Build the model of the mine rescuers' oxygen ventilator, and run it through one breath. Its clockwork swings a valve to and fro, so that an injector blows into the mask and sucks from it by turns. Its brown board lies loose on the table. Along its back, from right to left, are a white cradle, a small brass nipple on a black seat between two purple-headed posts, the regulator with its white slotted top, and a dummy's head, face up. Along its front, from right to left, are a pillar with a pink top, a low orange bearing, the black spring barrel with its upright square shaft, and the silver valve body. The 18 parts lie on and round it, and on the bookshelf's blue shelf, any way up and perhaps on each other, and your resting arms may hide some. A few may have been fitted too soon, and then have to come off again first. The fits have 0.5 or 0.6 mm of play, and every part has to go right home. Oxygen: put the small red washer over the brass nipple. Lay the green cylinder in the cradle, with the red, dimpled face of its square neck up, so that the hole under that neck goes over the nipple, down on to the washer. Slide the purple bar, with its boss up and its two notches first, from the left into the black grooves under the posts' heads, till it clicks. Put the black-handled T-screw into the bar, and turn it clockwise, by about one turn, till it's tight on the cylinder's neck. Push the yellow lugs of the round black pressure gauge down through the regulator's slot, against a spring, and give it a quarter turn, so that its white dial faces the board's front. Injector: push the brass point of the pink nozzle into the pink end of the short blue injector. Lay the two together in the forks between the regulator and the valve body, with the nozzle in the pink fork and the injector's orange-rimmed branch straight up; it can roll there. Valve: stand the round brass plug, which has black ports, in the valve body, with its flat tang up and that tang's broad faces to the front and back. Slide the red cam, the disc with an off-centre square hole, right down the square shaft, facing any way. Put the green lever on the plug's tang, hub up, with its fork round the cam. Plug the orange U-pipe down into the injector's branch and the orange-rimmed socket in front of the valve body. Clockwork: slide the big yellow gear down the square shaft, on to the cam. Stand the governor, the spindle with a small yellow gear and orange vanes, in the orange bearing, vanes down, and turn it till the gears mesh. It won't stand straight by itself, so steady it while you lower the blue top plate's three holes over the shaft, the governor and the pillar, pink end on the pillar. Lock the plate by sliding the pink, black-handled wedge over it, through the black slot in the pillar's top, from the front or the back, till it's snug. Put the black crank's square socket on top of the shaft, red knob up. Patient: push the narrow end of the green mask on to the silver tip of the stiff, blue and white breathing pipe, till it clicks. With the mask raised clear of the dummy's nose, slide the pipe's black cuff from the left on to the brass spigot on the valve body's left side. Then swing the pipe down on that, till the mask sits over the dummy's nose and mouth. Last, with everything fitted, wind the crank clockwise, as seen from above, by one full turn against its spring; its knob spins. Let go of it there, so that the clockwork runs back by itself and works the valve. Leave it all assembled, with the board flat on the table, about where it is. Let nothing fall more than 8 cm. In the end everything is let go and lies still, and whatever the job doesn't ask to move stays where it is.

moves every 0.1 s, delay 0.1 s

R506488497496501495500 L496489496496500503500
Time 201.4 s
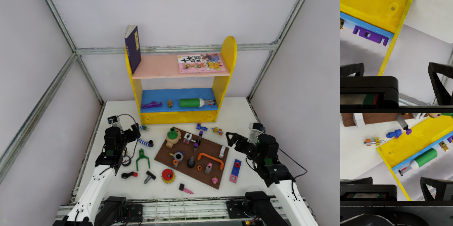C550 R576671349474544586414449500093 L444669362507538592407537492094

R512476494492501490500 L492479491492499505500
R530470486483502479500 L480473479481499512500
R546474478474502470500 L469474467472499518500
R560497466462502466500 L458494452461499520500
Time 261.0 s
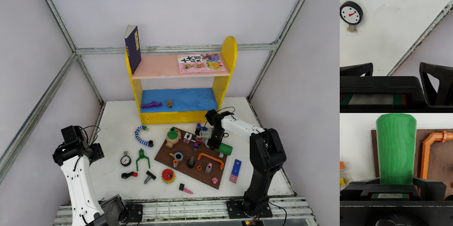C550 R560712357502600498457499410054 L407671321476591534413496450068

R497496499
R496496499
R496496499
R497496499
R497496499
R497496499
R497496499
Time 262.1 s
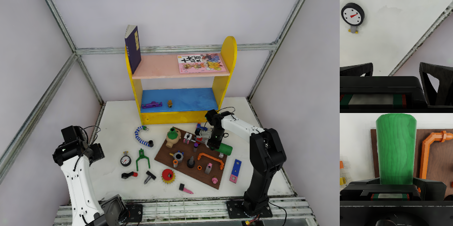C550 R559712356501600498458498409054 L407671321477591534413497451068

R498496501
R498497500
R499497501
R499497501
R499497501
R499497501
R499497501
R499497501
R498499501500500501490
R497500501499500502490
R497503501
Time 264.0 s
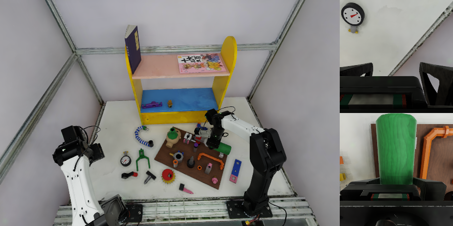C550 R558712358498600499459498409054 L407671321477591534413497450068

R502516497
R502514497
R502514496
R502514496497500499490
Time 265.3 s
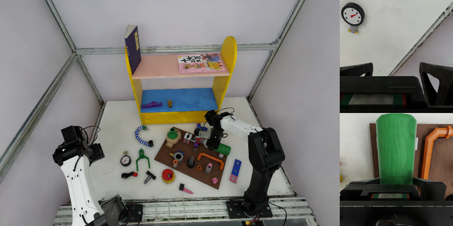C550 R558714358498600498459498409054 L407671321477591534413497450068

R502508497
R502508497
R502508497
R502507497
R501506498
R500504499
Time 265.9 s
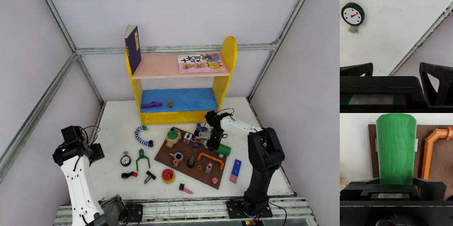C550 R558715357499600497459497409054 L407671321477591534413497450068

R500503499
R500503499
R500503499
R500503499
R500503500
R500503499499500500514 L509491508501505503460
R500502500500500500511 L517481516503510506460
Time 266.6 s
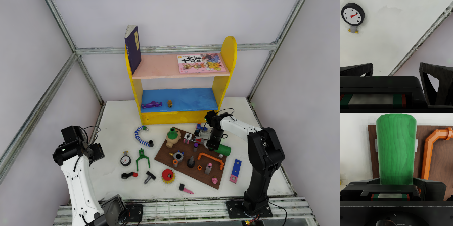C550 R558715357499600497459497409056 L408671321477591535413497451051

R500502499500500500508 L536478533509520511467
R500502499 L548481545513525515488
R501496498 L556489553519524515494
R501489499 L554493559523519513500
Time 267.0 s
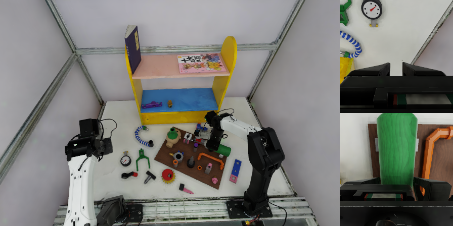C550 R558715357498600498459497409065 L426666334482585550402490481019

R501476499 L551496563527511509500
R501462500 L551494568530506506500
R507452498502505501500 L552495572531501501500
R514448493504510501500 L553494573531498498500
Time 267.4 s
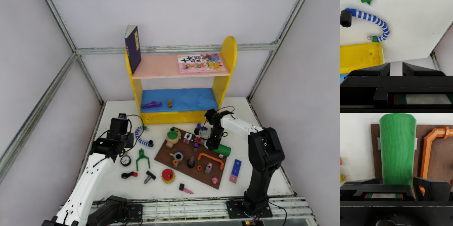C550 R558709359498600498459497409065 L445669351487572568401484497019

R533444481509524503500 L553493574531494495500
R547441474513537505500 L554491574531492492500
R557447468516546506500 L553492574530491490500
R559455467516550507500 L552491573528490489500
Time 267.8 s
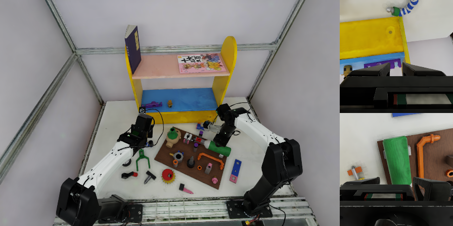C550 R571692353494599513434506425065 L464675371488557581401487495019

R558465469515552508500 L551487576525491489500
R558471471515553508500 L550483578523492489500
R559473471514553507500 L535486573518492491500
R559474470514553506500 L520494566513493494500
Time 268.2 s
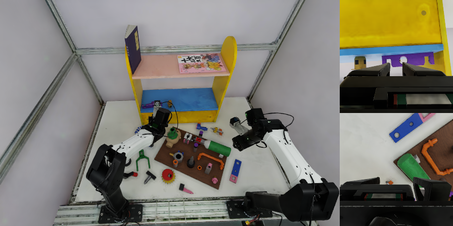C550 R591681342498595531405508470065 L481679395488544589401495489019

R563474468512553504500 L506497548509494496500
R567477465509553503500 L497499535507495498500
R561482467505545501500 L492496520505496498500
R552485471502537500500 L494494512505497499500
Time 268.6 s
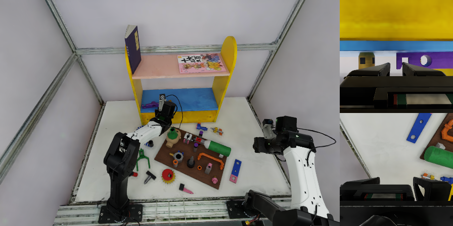C550 R612675332513591538403503525065 L484680407486541590401498486019

R530487484502522499500 L497493507504498499500
R516488493502511498500 L498494506504498499500
R506491498502505498500 L498495506503498499500
R504492500502503497500 L498495506503498499500
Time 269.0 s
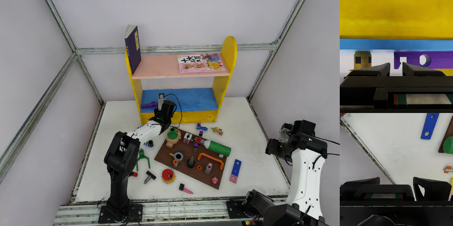C550 R618673328518592535409503541065 L484680407486540590401498485019

R504491500502503497500 L498495506503498499500
R504491501502503497500 L498497505503498500500
R505491501502503497500 L498498505503498500500
R505491501502503497500 L497498504
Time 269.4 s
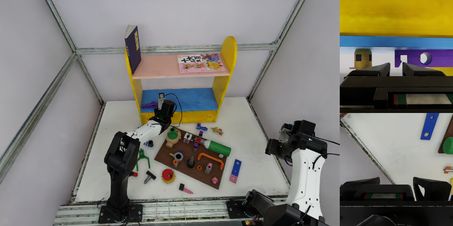C550 R618674327518592535409502541065 L484679407486540591401499485019

R505491501502502497500 L497498504
R504491501502502497500 L497498504
R504491501502502497500 L497498503
R505491501502502497500 L497498503
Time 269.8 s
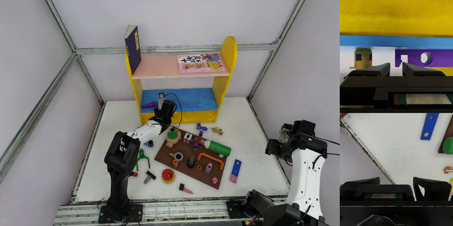C550 R618674327518592535409502541065 L484679408486539591401499485019

R505491501502502496500 L497498503
R505491501502502496500 L497498503
R505491501503502496500 L497498503
R505491501503502497500 L497498503
R504491501503502497500 L497499503
R505491501502502496500 L498500503
R505491501502503497500 L498500502
R505491501502502497500
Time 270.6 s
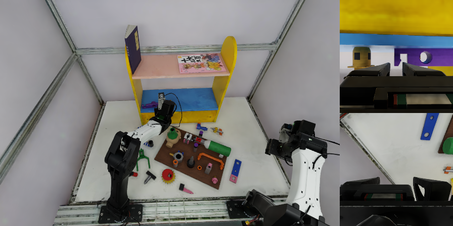C550 R618674327518592535409502541065 L484679408485538591401499484019

R504491501503502497500
R505491501503502496500
R505491501503502496500
R505491501503502496500
R505491501502502496500
R505491501502502496500
R504491502503502497500
R504491502503502497500
R504492502503502497500
R504492502503502497500 L500501503
R504492502503502497500 L500503506499502500500
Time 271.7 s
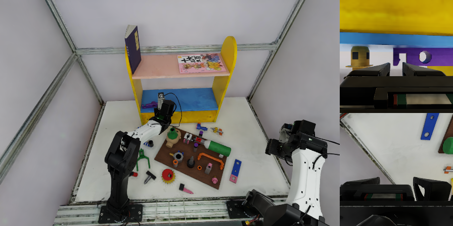C550 R618673327518592535409503541065 L483679409484538591401500483019

R504491502503502497500 L500504508
R503492502503502497500 L500504508
R503492502502502497500 L503504506499503500500
R503493502502501498500 L504504506499503500500
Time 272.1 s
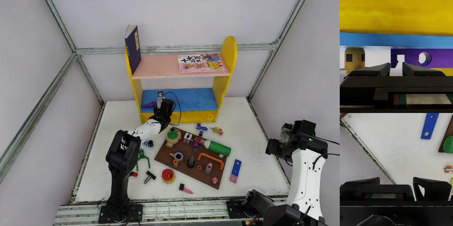C550 R619673327519592535409503542065 L482680411484538591402499483019

R504494502502501498500 L504504507500503500500
R503495501 L503504508500503499500
R502495502 L502504508500503499500
R502495502 L503502505
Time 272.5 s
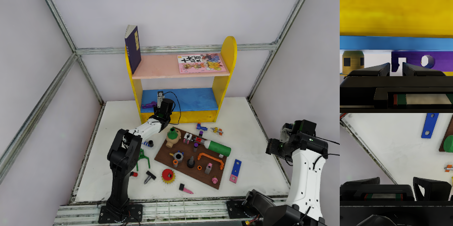C550 R619673327520591536409503542065 L482681413484538591401499483019

R502496502 L504501503
R502495502 L505500501
R502495502 L505500500
R502495501 L505501500
R502495501 L504501500
R502495502 L504501500
R502495502 L504501500
R502495502 L504501500
R502495502 L504501500
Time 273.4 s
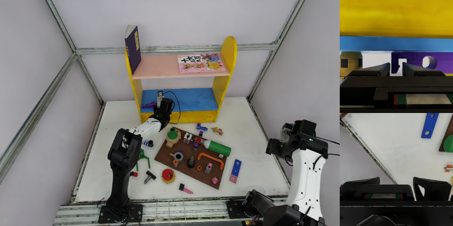C550 R619672327520591536409503542065 L482681414485537592401499484019

R502496502 L504501500
R502496501 L503501500
R502497501
R502497501
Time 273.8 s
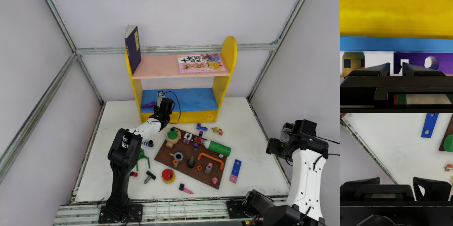C550 R619672327520591536409503542065 L482681414486538592401500485019

R502497501
R502497501
R502498501
R502498501
R502498501
R502498501
R502498501
R502498501
R501498501
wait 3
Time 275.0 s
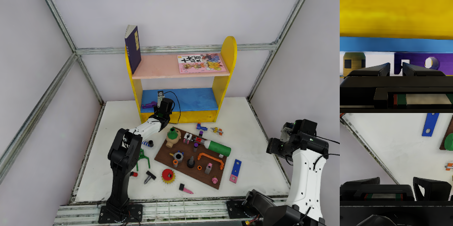C550 R619671328521591537410504543065 L483681414487538592401500486018

L500500500
L499501500
L499501500499500501482
L500501500499500501482
L499501500499499501491
L499501499499499501491
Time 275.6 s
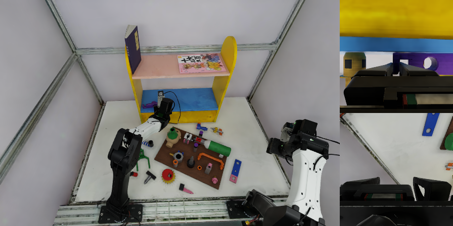C550 R619671328521591537410504543065 L483681415487538592401500486010

L499501499499499501491
L498501498
L498501499
L498501499
L498501499
L498501499499499500491
L498501499
L498495499
L498489498
L498487494
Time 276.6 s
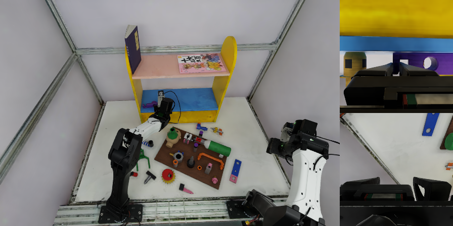C550 R619671328521591537410504543065 L483680415487538591401499486010

L498488490
L497488487
L496485485
L495482484
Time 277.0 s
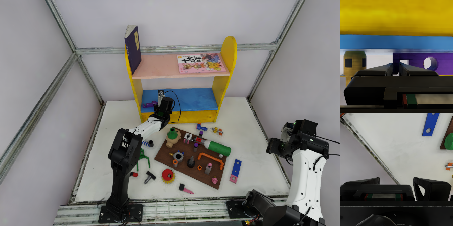C550 R619671328521591537410504543065 L483681414486540591401498486010

L495480483
L496479483502499499491
L495481484502498499491
L494484486502498499491
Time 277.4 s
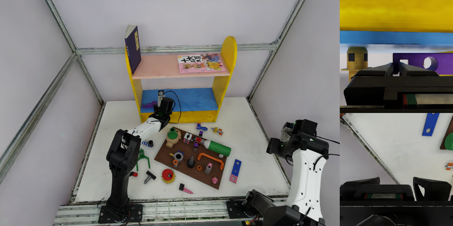C550 R619671328521591537410504543065 L483679412487539591401498487010

L494487489502498499491
L494488490
L494487491502498499491
L495486492502498499491
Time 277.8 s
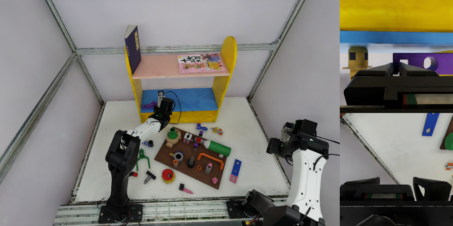C550 R619671328521591537410504543065 L483679411487540591401498487010

L495486492502498499492
L495486492502498499492
L495486492502498499492
L495486492502498499492
L495487492502498499492
L497491495
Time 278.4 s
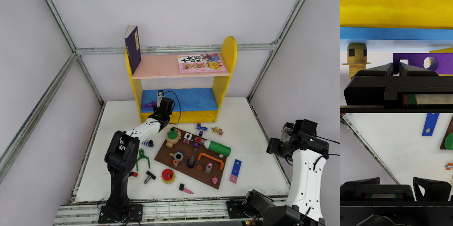C550 R619671328521591537410504543065 L482676410486538591401498486010

L498497497
L499503499
L499504499
L500504499
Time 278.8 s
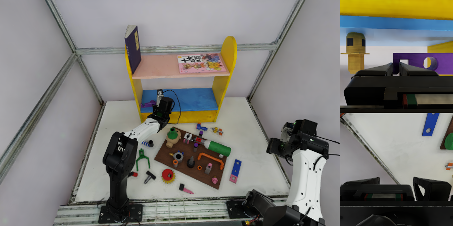C550 R619671328521591537410504543065 L482675409486538592401499485010

L500504499
L500504499
L499504499
L499504499
L499504499
L500504499
L499504499
L499503500
L500503500
L500502500
L500502500
R494492502501493500500 L503493494498506498491
R487484505503485500500 L506483488497512496492
R474483509507471500500 L514480474495527491492
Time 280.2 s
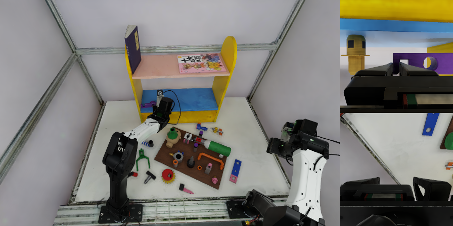C550 R619669329521590539409504540065 L482674408489540591401499488010

R462488511509458500500 L523478463494539487491
R453496512511450499500 L527487455493548485491
R449500514513446498500 L534496452494553485491
R447505516515445496500 L542506447495556485491
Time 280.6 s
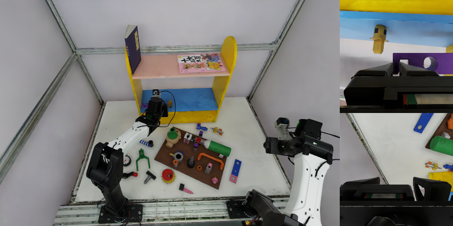C550 R609664332505584554400505502065 L485667395527543586404515522010

R448506518518445495500 L546508443498559484491
R448505519521445494500 L548503438502560482491
R449503519524446493500 L546496435505560480491
R449502519526447493500 L545492429508559478491
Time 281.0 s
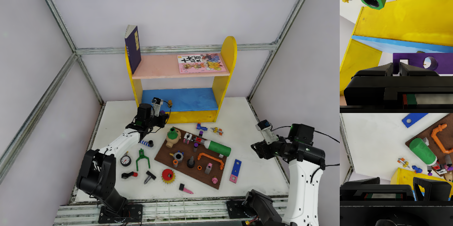C550 R595666336480575563412515455065 L495674379571541558429534562010

R449502518528448493500 L543490425510559478491
R449502516530449494500 L542494418510555480491
R450502515532449494500 L541498414510551482491
R449502514534450496500 L535504423507541487491
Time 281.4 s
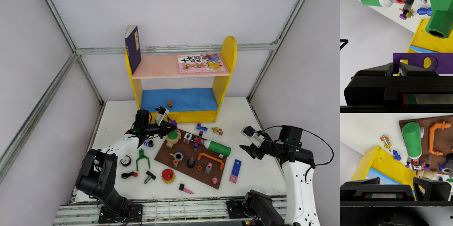C550 R581668341454561564444537425065 L507674358596523518473541587010

R449501513535451497500 L529504433506531491491
R448504513535452499500 L515499461506519494491
R448503511537453500500 L506496479506511495491
R446503510538453502500 L501492492506507496491
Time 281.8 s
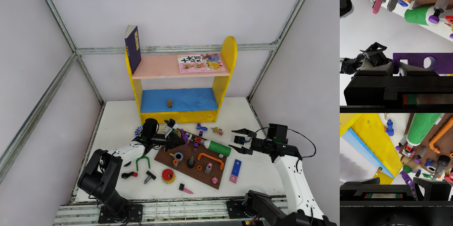C550 R566671346427546552483561423065 L515677343598518496496541591010

R445502508539454504500 L500493494505506496491
R440503509538454508500 L500495494504505497491
R436506508536454510500 L500496495504505497491
R429507507527457511500 L499496495503505498491
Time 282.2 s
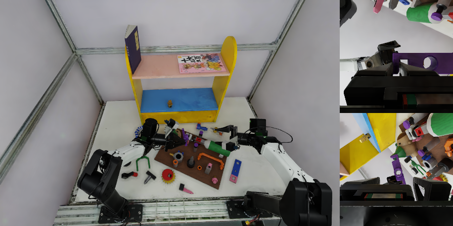C550 R548675350408530524512582445065 L515676343598517496497540592010

R424504508520461511500 L499497495503505498491
R438499504515472509500 L499497495503505498491
R455499499510482507500 L499497495502504498491
R479498495505491505500 L499497495502504498491
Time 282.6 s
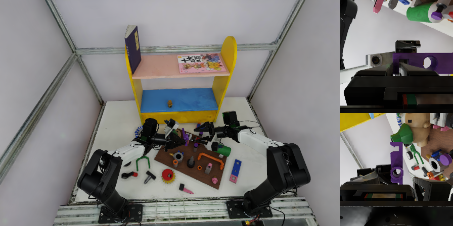C550 R526678353403523497522591466065 L515676343598517495498539592010

R492497497502495504500 L499497495502504498491
R497500497498497503500 L499497495502504498491
R499501496497497502500 L499498495502504498491
R499503495496497502500 L500498495502504498491
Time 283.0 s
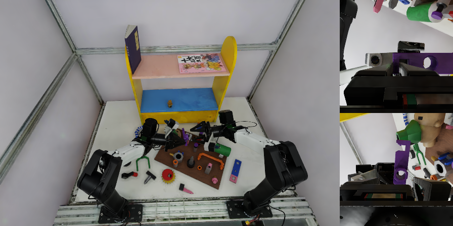C550 R524676353402521496521593472065 L515676343598517495498539592010

R500503495495497502500 L500498495502504498491
R500504495495497502500 L500498495502504498491
R500504495495497501500 L499498496502504498491
R499504495495497501500 L499498496502504498491
R499504495495497501500 L500498496502504498491
R500505494495497501500 L500498496502504498491
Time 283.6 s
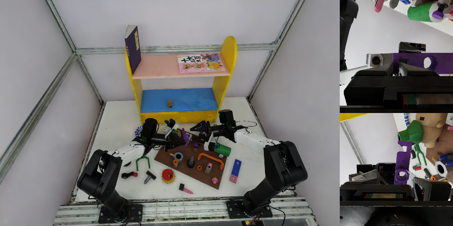C550 R524676353402521496521594472065 L515676342598517495498539592010

R500506494494497501500 L499498497502503498491
R500506494494497501500 L499499497502503498491
R500505494494497501500 L499499497501503499491
R500505494495497501500 L499499497501503499491
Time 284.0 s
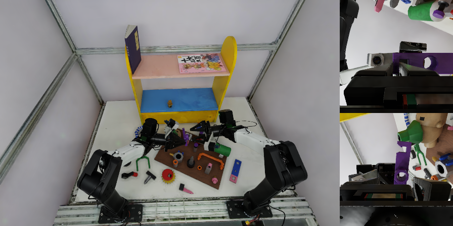C550 R524676353402521496521594472065 L515675342599516495499538593010

R500505494495497501500 L499499497501503499491
R500505494495497501500 L499499497501503499491
R500505494494497501500 L499499497501503499491
R500505494494497501500 L499499497501503499491
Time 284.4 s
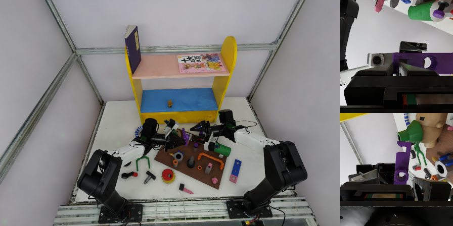C550 R524676353402521496521594472065 L515675342599516494499538593010

R500505494494497501500 L499499497501503499491
R500505494495497502500 L499500498
R500506494495497502500 L500500499
R500506494495497502500
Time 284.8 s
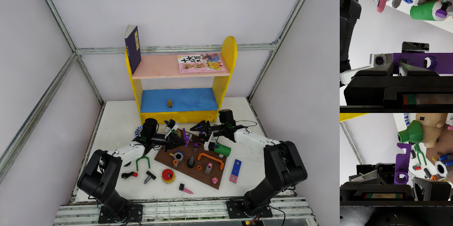C550 R524676354402521496521594473065 L515675341599515492502537593010

R500506493494497501500
R500506493494498501500
R500507493494498501500
R500507493494498501500
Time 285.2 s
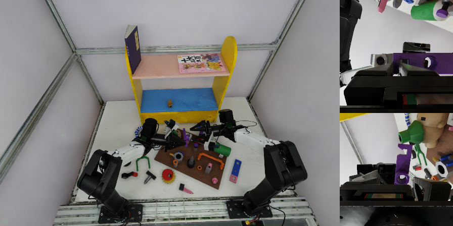C550 R524675354402521496521594473065 L515675341599515492502537593010

R500507493494498501500
R500507493493498501500
R501508493493498501500
R501508492493497501500
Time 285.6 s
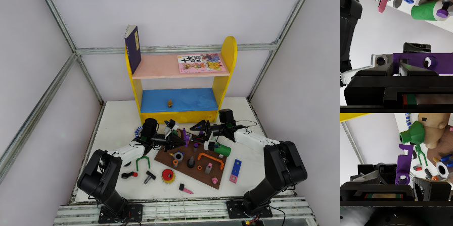C550 R523675354402520496521594473065 L515675341599515492502537593010

R501508492494497501500
R498510491493497501500
R496512489491497501500
R495514488490496500500
R495516487489496500500
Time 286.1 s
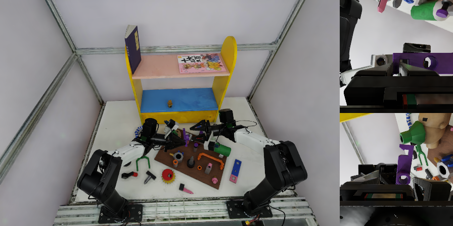C550 R523675354402520496520594472065 L515675341599515492502537593010

R494517487489496500500
R494517487489497500500
R494518487489497500500
R495517488489497500500
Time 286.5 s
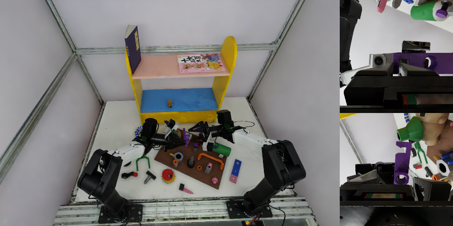C550 R521677352402520493521593469065 L515675341598515492502537593010

R494516491491498500500
R493514491492498500500
R492514492492498500500
R492514493493499499500
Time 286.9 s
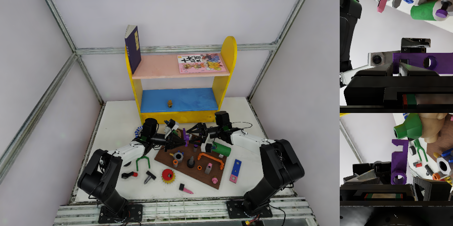C550 R519678351402519491521592468065 L515675341599515492502537593010

R492515494493499499500
R494515494493500499500
R497515495493500499500
R500515496493500498500
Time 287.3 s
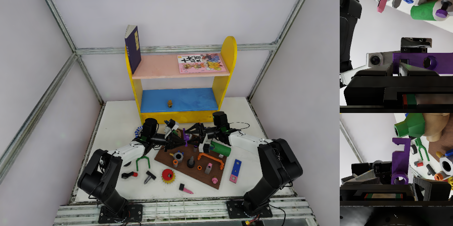C550 R516678350402518491520592467065 L515675341599515492502537593010

R501514496494500498500
R501514495494500498500
R501514495494500498500
R501514495494499498500
